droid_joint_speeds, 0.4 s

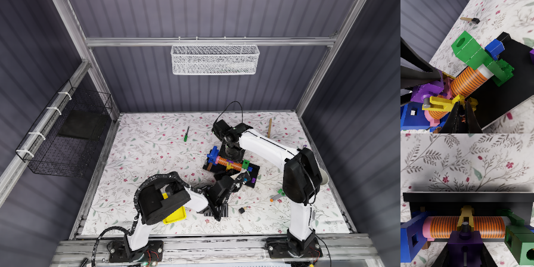R joints 36 113 95 -63 14 60, 355 -93 105, 25 -11 -96, -42 -91 0, 34. L joints -63 115 50 42 -31 31, 301 -90 70, 82 -46 -34, -56 -50 -66, 9. Camera -123 62 872, 63 -1 -78, -2 -100 0

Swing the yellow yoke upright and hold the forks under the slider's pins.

[-0.01, 0.04, -0.04, 0.06, -0.02, 0.00, 1.00, 0.00, 0.00, 0.00, 0.01, 0.00, 0.00, 0.94]
